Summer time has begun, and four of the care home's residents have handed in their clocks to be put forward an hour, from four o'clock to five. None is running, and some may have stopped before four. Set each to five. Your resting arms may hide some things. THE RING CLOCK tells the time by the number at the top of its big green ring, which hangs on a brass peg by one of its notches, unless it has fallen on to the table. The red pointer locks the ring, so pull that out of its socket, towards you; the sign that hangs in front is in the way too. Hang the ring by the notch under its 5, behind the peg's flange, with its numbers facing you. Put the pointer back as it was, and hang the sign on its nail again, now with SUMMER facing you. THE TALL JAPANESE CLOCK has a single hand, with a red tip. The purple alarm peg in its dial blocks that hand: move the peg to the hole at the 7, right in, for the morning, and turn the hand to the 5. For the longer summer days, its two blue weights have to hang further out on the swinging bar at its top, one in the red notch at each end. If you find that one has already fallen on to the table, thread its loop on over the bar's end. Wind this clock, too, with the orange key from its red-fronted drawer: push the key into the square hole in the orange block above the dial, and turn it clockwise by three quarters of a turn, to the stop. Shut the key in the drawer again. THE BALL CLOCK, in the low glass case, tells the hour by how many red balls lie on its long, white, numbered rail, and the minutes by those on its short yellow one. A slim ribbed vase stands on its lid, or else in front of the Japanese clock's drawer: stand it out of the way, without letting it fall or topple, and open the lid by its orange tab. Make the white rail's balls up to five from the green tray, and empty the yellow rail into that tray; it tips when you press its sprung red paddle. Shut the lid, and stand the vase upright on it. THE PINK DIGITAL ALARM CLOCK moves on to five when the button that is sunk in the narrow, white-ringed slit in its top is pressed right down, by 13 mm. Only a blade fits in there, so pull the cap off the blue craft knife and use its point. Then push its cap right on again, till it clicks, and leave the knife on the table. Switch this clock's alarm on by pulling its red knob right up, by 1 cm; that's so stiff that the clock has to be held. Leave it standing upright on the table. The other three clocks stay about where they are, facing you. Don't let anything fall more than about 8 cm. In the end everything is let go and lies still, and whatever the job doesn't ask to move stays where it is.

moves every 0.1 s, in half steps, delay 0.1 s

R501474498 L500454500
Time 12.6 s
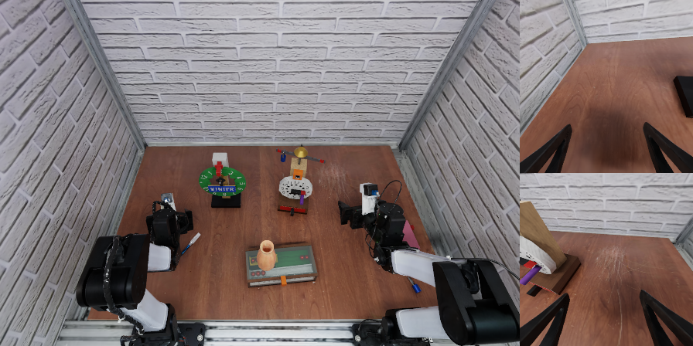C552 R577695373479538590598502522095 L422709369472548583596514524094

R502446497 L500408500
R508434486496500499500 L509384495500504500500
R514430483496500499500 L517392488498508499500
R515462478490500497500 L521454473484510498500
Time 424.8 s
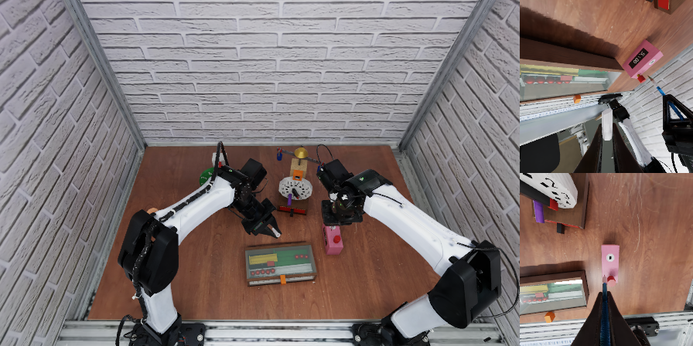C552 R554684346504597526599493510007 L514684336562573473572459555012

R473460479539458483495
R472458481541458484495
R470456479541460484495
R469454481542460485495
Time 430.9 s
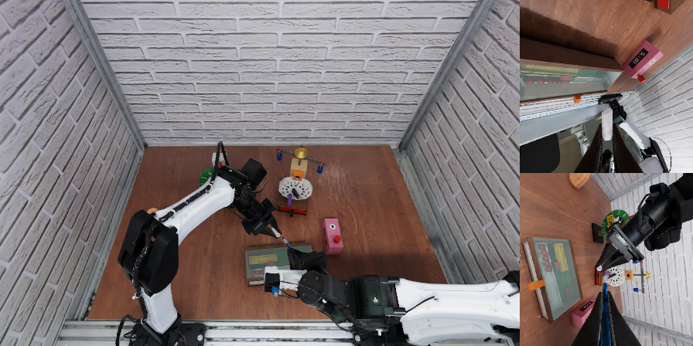C552 R520668317456546577507416554007 L514684336562573473572459555012

R496524499495496496495
R496524499495496496495
R497524500495496496495
R497520500
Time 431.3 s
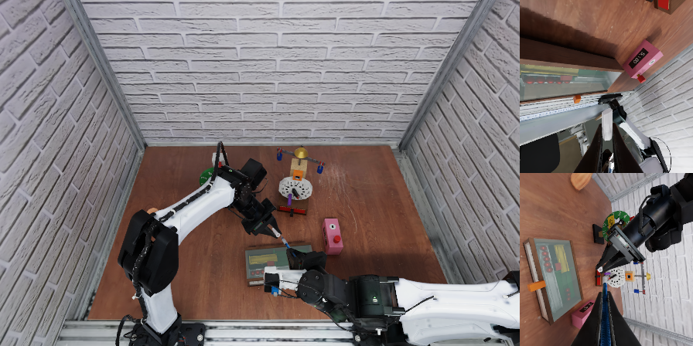C552 R519670317456547576506417555007 L514684336562573473572459555012

R496512499
R496504499
hold
hold
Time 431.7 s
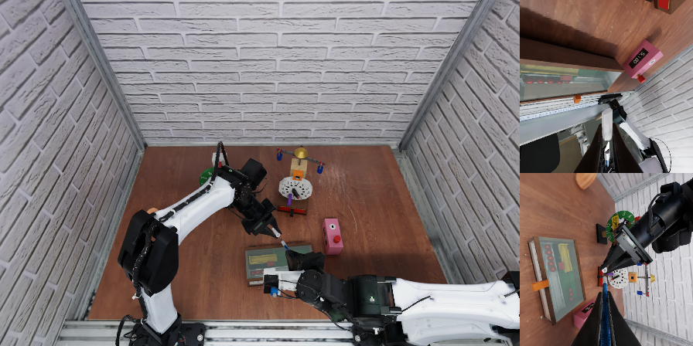C552 R519671317455548575505417556007 L514684336562573473572459555012

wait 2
R502502504
R502506507
R500508510
R500510510
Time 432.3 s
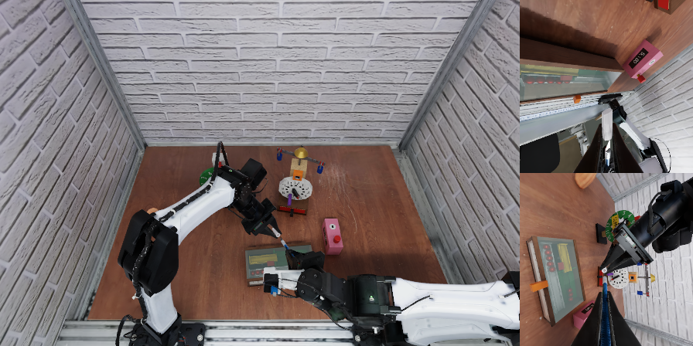C552 R519672318456548576505417556007 L514684336562573473572459555012

R495506509
R495506506
R493504505
R493504505
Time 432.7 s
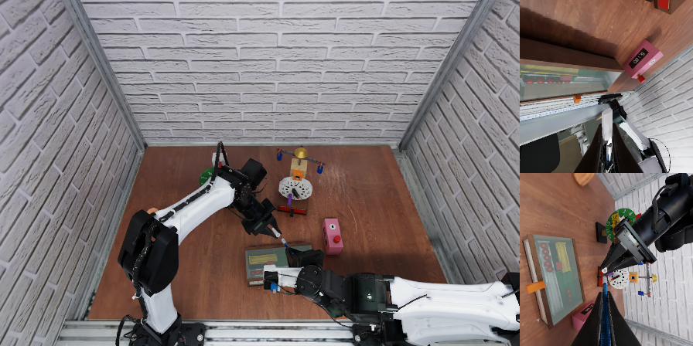C552 R519673320456548576505417556007 L514684336562573473572459555012

R495504506
R494504508
R494506508
R493506509
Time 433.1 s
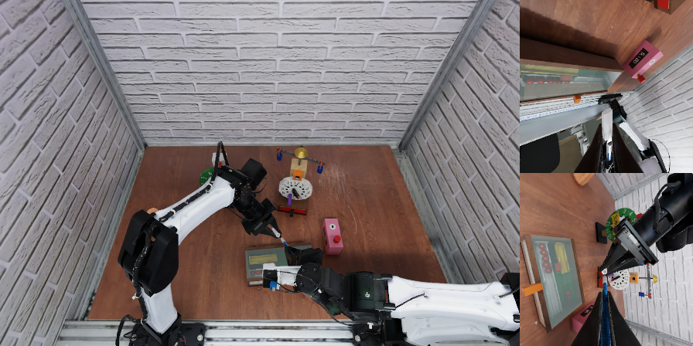C552 R518674321456548576505417556007 L513684336562573473572459555012

R493508509
R494510511
R494510511 L504498495
R493512512 L505498494
